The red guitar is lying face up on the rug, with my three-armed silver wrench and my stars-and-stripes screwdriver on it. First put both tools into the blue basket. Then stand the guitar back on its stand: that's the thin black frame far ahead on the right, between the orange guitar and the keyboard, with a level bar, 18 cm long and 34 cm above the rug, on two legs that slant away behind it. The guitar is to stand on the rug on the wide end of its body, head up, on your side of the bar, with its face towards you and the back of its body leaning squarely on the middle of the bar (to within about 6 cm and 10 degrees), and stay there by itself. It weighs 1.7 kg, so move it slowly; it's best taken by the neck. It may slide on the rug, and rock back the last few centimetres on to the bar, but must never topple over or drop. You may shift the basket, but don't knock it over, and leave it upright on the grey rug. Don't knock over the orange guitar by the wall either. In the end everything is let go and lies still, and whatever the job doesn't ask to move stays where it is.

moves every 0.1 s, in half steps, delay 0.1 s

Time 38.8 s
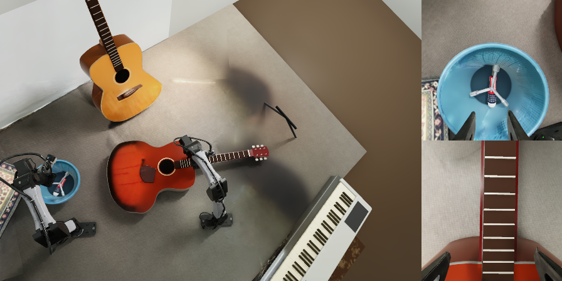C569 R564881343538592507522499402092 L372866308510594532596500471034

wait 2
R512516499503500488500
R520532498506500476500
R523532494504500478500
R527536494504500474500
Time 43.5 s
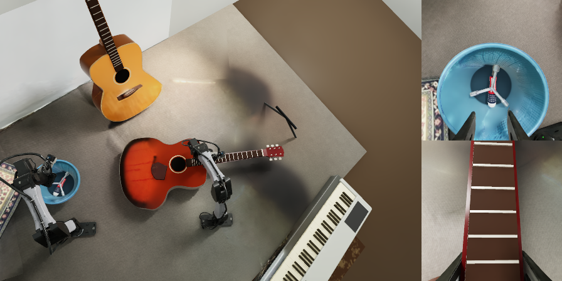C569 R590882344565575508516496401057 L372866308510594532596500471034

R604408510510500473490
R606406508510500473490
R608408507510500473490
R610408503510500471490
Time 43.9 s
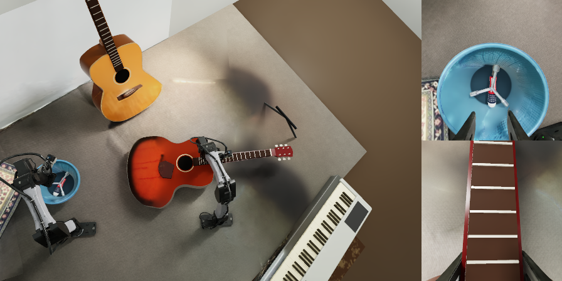C569 R601877344568573506514496401057 L372866308510594532596500471034

R610410501510502471490
R610412499510502471490
R611412497511502469490
R611412497511502469490
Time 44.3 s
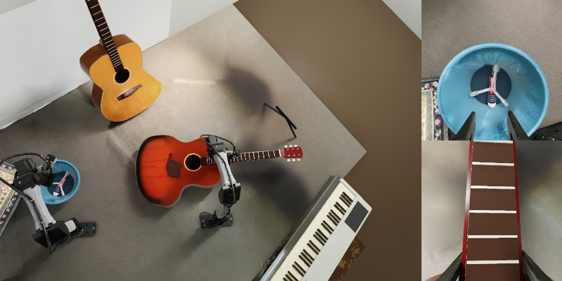C569 R612872343569572504511495401057 L372866308510594532596500471034

R610406499511502467490
R610400501511502465490
R608392505509502461490
R604382508509502459490
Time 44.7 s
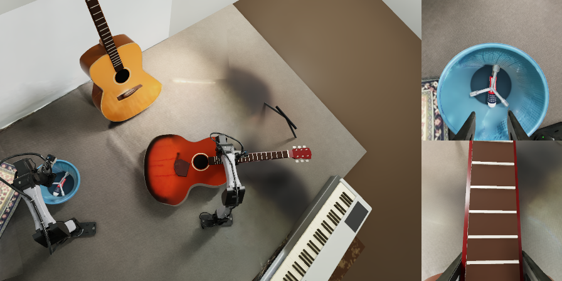C569 R623869343571570503509495401057 L372866308510594532596500471034

R599370516511500457490
R581380513511500459490
R579378514511500459490
R573378518511500457490
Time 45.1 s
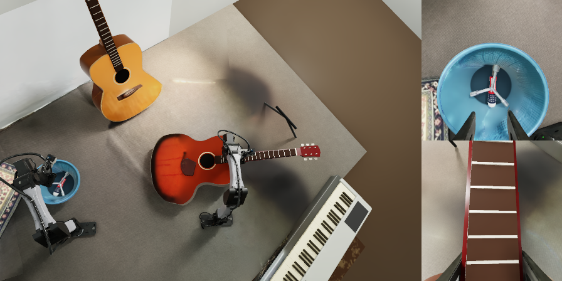C569 R630863345574567503509495401057 L372866308510594532596500471034

R574370522511500457490
R571376520510502457490
R565388517511502459490
R555406510511504463490
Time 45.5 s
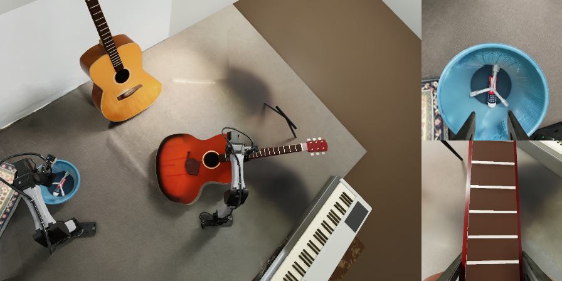C569 R634855347577563506512495401057 L372866308510594532596500471034

R550416506509506465490
R546416504509506465490
R546418504511506465490
R546422502511506465490
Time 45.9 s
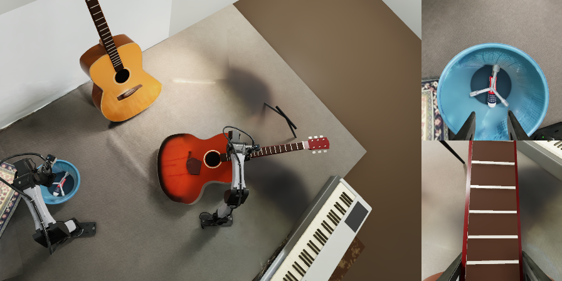C569 R635854348578563507512495401057 L372866308510594532596500471034

R546422500511506465490
R542424499509508467490
R538430497509508469490
R530444496508508471490
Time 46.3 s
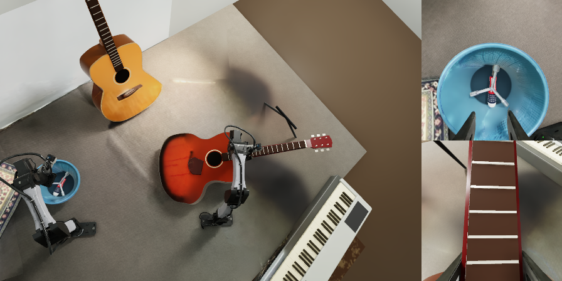C569 R638849349580559508513495401057 L372866308510594532596500471034

R524460496508508477490
R520464498508506479490
R520466498508506479490
R518468495506506480490
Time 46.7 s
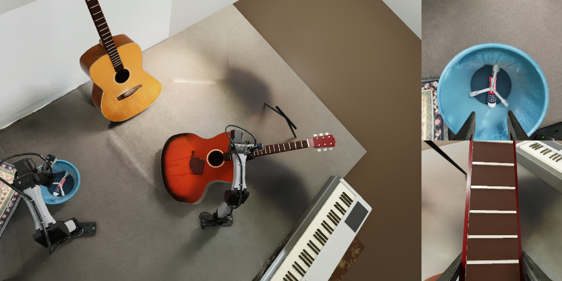C569 R639848349582556508512495401057 L372866308510594532596500471034

R514472495505506484490
R510478495505506488490
R508484497505504490490
R506490498504504494490
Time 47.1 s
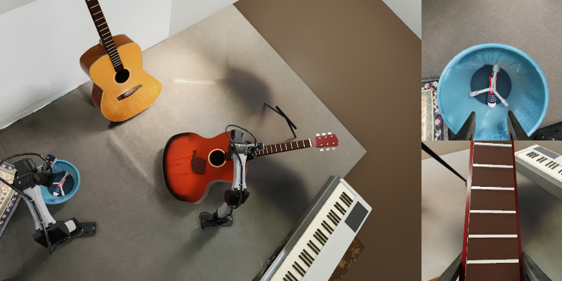C569 R640845348585552507511495401057 L372866308510594532596500471034

R502494498504504496490
hold
hold
hold
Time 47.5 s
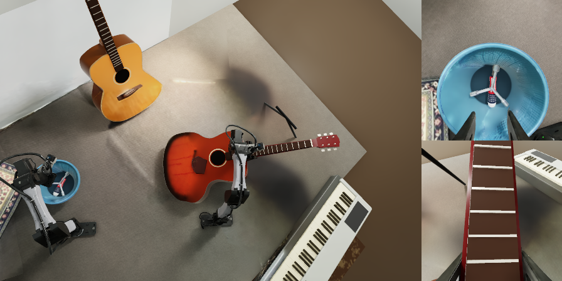C569 R641844348587550506510495401057 L372866308510594532596500471034

hold
hold
hold
R500502502
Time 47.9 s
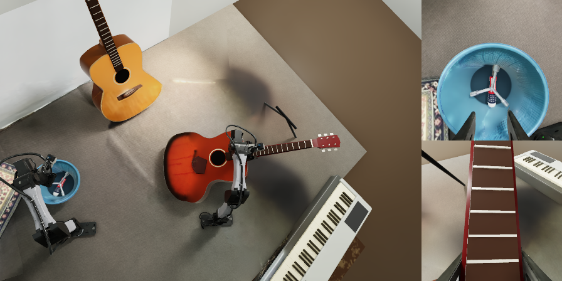C569 R641844348587549506510495401057 L372866308510594532596500471034

R499494510504498500490
R499484516504498496490
R502470526504494494490
R501458534505492490490
R503448540505488488490
R502442546505486486490
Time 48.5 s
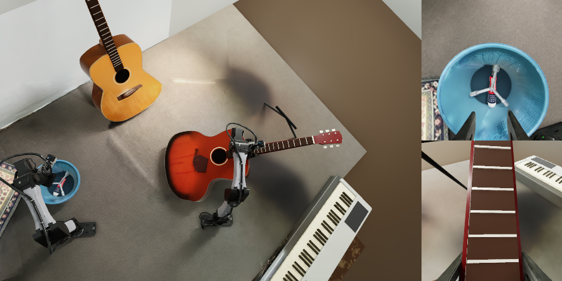C569 R642839352589545509512496401057 L372866308510594532596500471034

R500438546503486486490
R500436544501484486490
R499436542501484486490
R499436540499484486490
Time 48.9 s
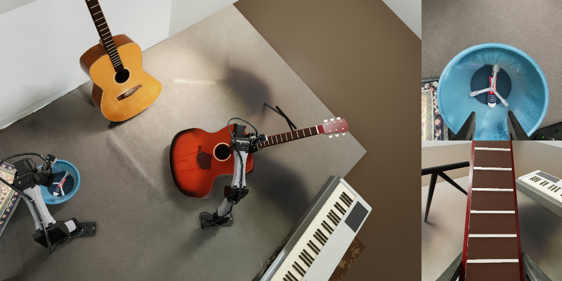C569 R643830360592536515517498401057 L372866308510594532596500471034

R497434540499484486490
R497436540499482486490
R497436538497482486490
R497436536495480486490
